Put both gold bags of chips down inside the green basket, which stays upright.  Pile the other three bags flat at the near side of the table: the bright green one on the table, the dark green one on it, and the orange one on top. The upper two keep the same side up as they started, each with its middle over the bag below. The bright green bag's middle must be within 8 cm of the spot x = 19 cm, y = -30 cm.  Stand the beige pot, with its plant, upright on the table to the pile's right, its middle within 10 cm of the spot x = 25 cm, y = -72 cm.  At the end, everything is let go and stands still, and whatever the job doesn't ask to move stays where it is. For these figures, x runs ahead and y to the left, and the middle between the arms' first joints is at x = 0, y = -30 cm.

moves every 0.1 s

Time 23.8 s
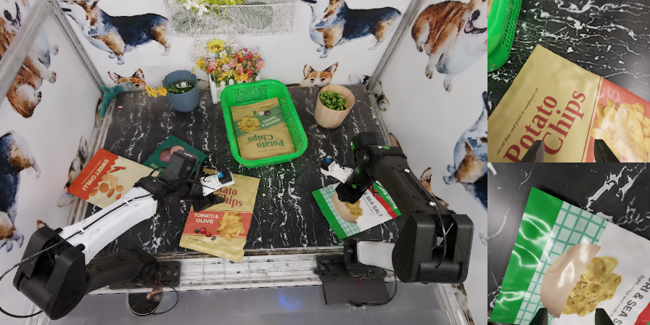C559 R576699339498600506570497571039 L481692338562575523528506404040

R430501494508526506500 L440523528489508528500
R431501496509528505500 L439521527489510528500
R433501498509530505500 L437518528489510529500
R435501500511532504500 L436517529489510529500
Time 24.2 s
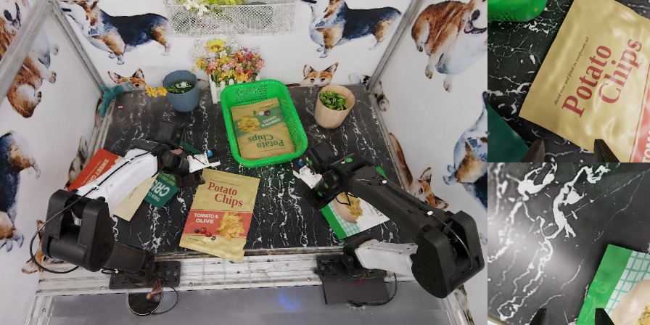C559 R554699335494599512578497562039 L466693353545588517525506403040

R436501503511533504500 L436517528489510530500
R434498508513532504500 L435517527488509530500
R431494512515532506500 L435517526487508529500
R429493512516531506500 L441515521487507526500
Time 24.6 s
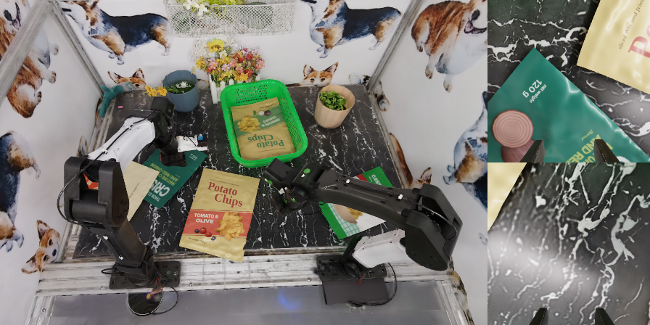C559 R530700331497598520591494541039 L447694371520597513518509402040

R430493511516530506500 L446515515487506524500
R430494510516528506500 L458514504487506519500
R431494509516527506500 L467513497488505515500
R433494508516526506500 L477513489489504510500
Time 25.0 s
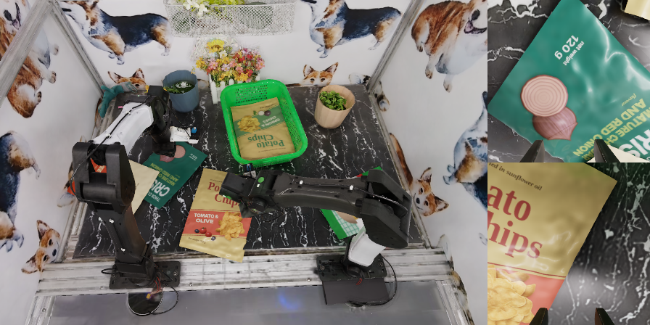C559 R504700331497595531598496521039 L437695379505599510513509401040

R437495506515525504500 L484512485490502507500
R449496505514523503500 L488512485490502505500
R459497505512520501500 L490512486491501504500
R477497505511516499500 L491512486491501504500
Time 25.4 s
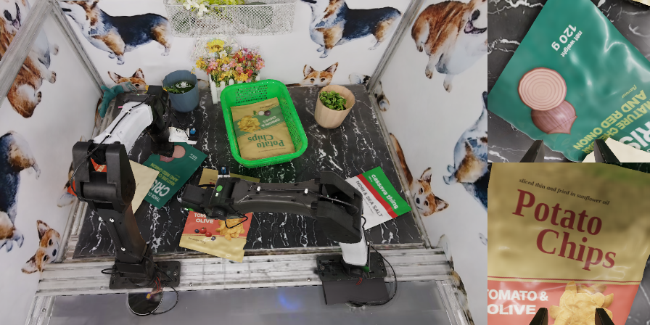C559 R484699330498592539600501502039 L436695378503600508512508401040

R487498506509512498500 L491512487491501503500
R499499505508508496500 L493511488492501503500
R504499505507505496500 L495507492495500502500
R506500505506503496500 L498502495
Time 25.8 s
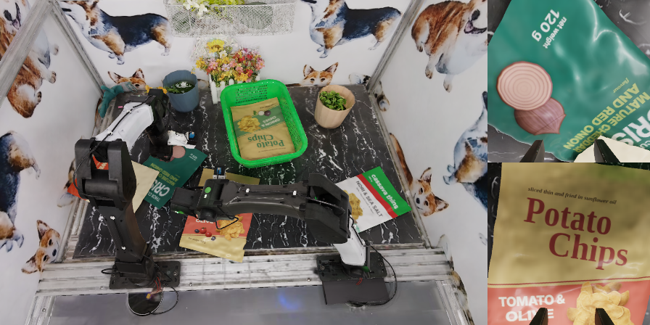C559 R481699330501591541600502495039 L434698376500600502511502401040

R505500505506501496500 L500500498
R503500505506501496500
R503500505506500497500
R502500504505500497500
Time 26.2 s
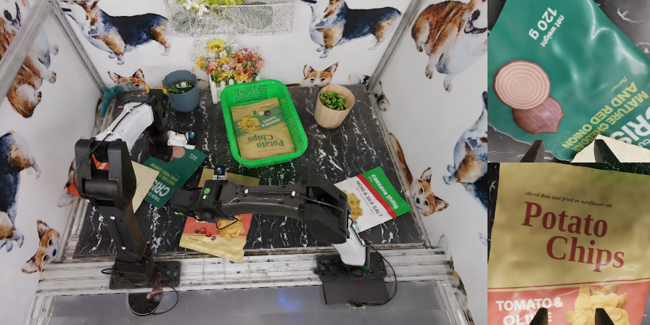C559 R481698331503590544600500494039 L434698375500600501511501401040

R502500503503500498500
R502501502
hold
hold
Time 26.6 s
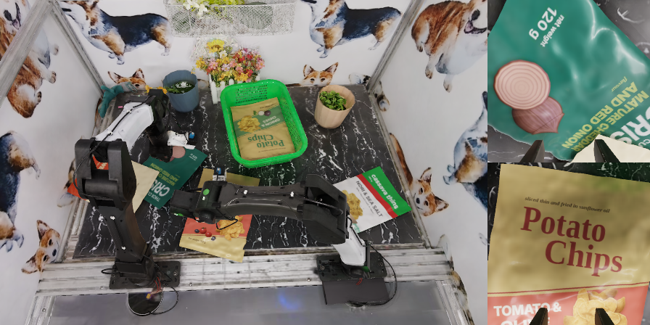C559 R482698332504589546600499494039 L434698375500600501511501401040

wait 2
R499506502
R498513503
R498524505
R498534507
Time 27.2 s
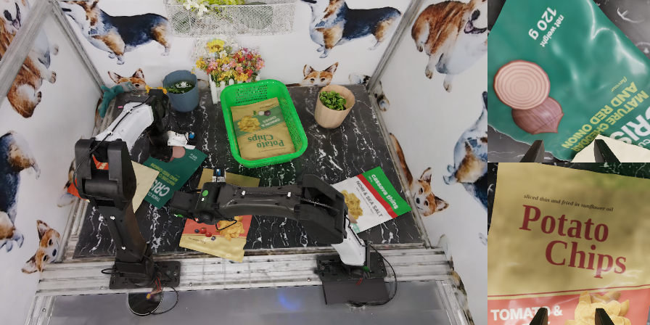C559 R481700332504589546600499494039 L434698375500600501511501401040

R500534507
R499528505
R498515505
R497507504
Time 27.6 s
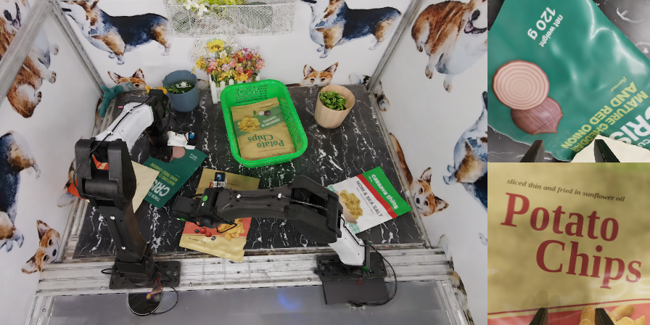C559 R481709332505589546600498493039 L434698375500600501511501401040

R498504504
R500504503
R502504503
R502504502
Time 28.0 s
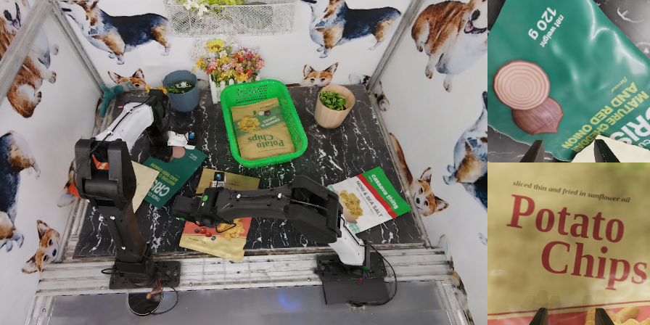C559 R480709333504589546600499493039 L434698375500600501511501401040

R502504502
R501503501
hold
hold
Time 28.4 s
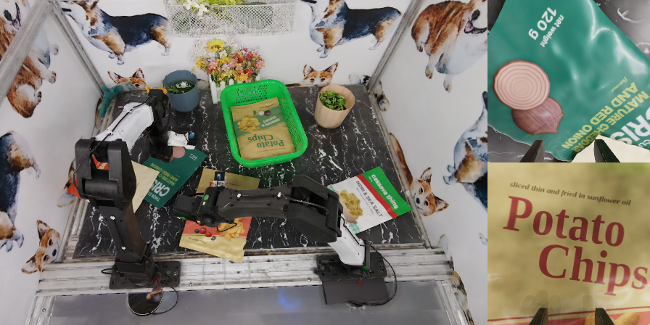C559 R481710333504589546600499494039 L434698375500600501511501401040

hold
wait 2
R500509499
R500519499
R500523499
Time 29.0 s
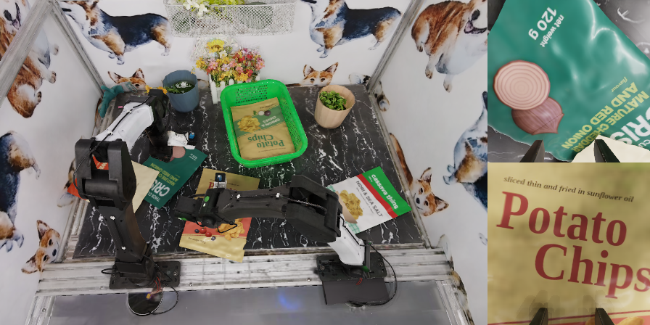C559 R481713333505589546600498494039 L434698375500600501511501401040

R499523499
R497513500
R497511500
R498510499
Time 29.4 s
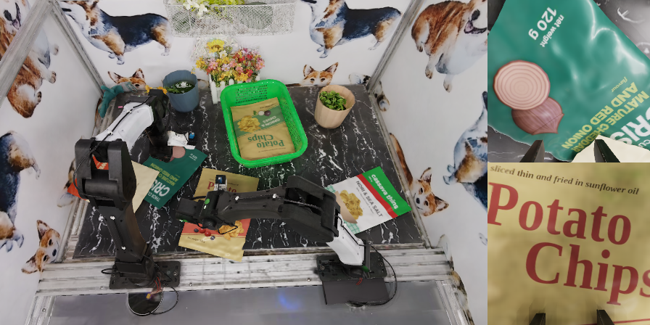C559 R481715334504588547600499494039 L434698375500600501511501401040

R499509498
R499509498499500501481
R500508498499500500481
R502508497498500499475
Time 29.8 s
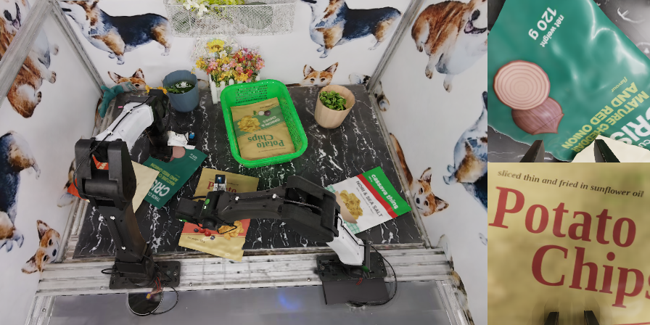C559 R480715334503588548600500494016 L434698375500600501511501401040

R503508496498500499484
R503507496497500499494
R503506495497500499500
R503499495497500499500
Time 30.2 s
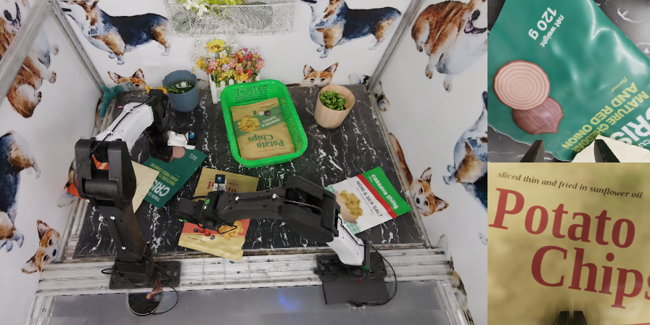C559 R480715334503587549600501494007 L434698375500600501511501401040

R503491495497500499500
R504482495497500499500
R502473495
R506472484
R509473475498499501500
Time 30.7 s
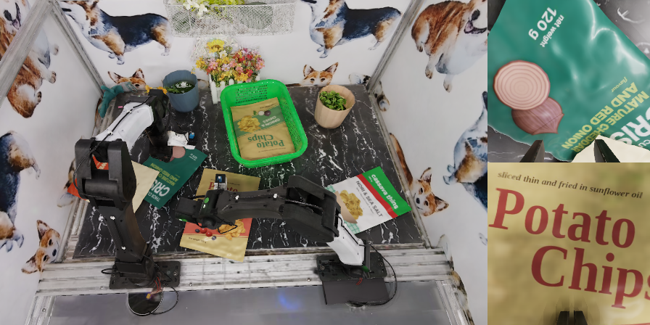C559 R482713333505588547600497494007 L434698375500600501511501401040

R509475472
R508479472499499503500
R505483482499501504500
R503485491500502504500
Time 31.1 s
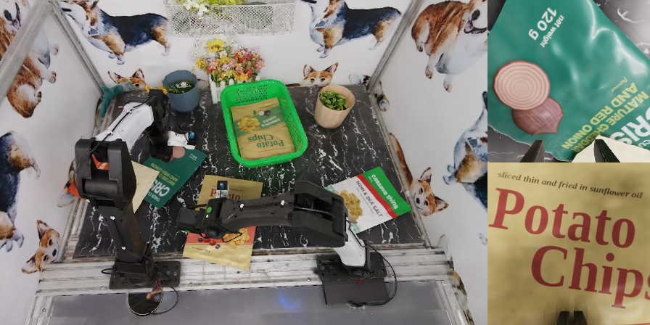C559 R485711326505588546600496497007 L434698375500600501511501401040

R501485495500502504500
R499484496500502504500
R499484496500502504500
R499484496500502504500
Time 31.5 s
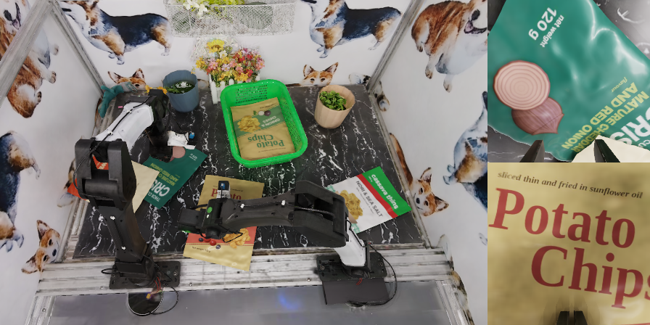C559 R485710326505588546600497496007 L434698375500600501511501401040

R498485496500501504500
R498490497
R499496498
hold
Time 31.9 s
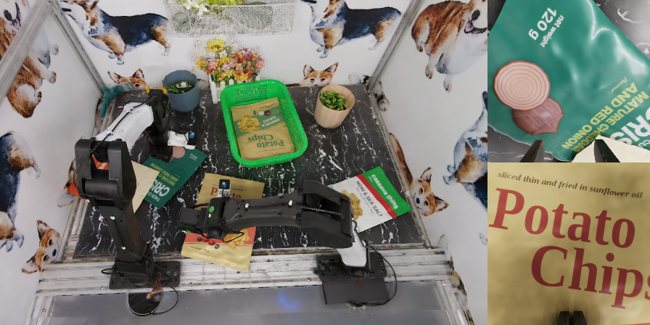C559 R485707325503589546600500495007 L434698375500600501511501401040

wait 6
R504494500500499500500
R508487499501498500500
R521470498501495500500
R532454496502492499500
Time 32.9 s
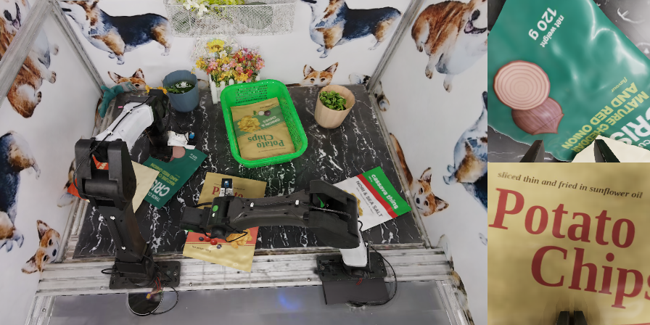C559 R488703325501589547600501496007 L434698375500600501511501401040

R541440497503490499500
R545435499503488498500
R545447514503487496500
R543460529503487494500
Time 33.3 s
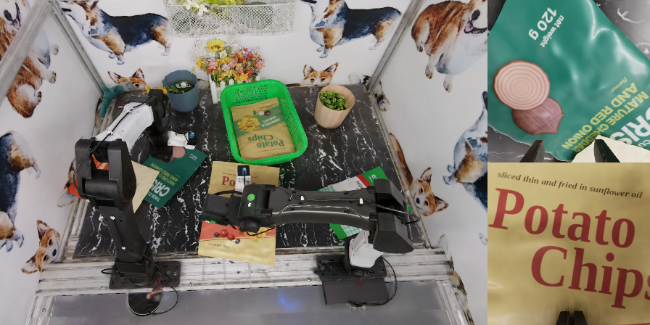C559 R499681325492587549600506506007 L434698375500600501511501401040

R534480553502487492500
R525493567501486492500
R515501575501484494500
R506501577501482497500
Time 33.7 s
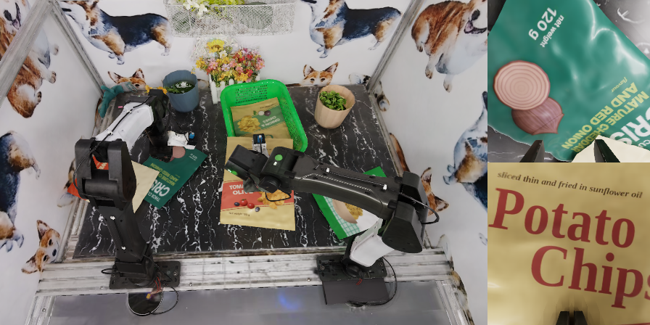C559 R510677344495587549600500510007 L434698375500600501511501401040

R499501579502480499500
R494500582502480500500
R492500581502480501500
R492499579503481502500
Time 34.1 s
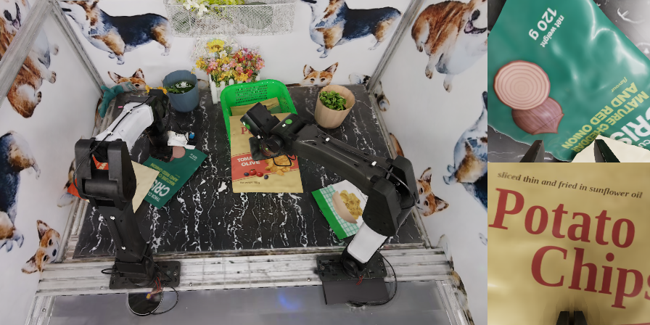C559 R515677372491588546598499522007 L434698375500600501511501401040

R492499572503484502500
R493500566503486502500
R495502563503489502500
R497504560502490501500
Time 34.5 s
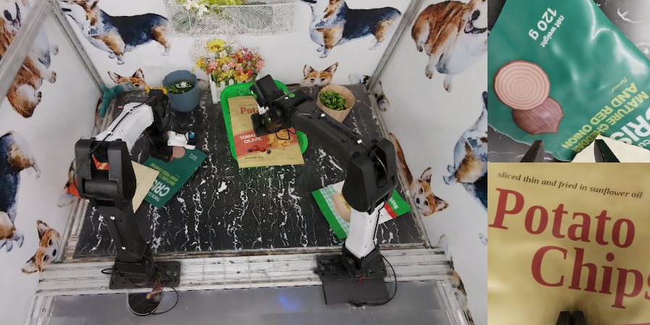C559 R515676392486587547596500530007 L434698375500600501511501401040

R500507560501492501500
R501510559501493500500
R503524550500494499500
R502536541499494499500
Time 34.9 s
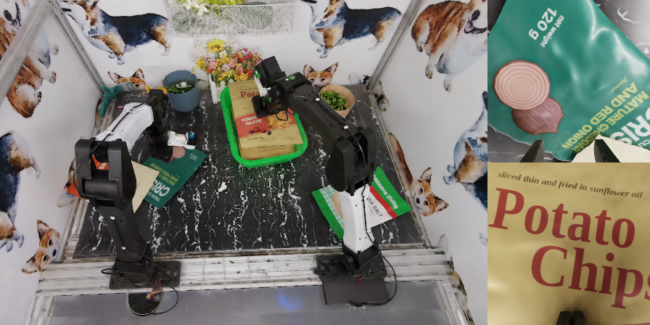C559 R516678410484586548595500532007 L434698375500600501511501401040

R500550526498495499500
R494556520500496500500
R492554516502496502500
R492551516503497502500
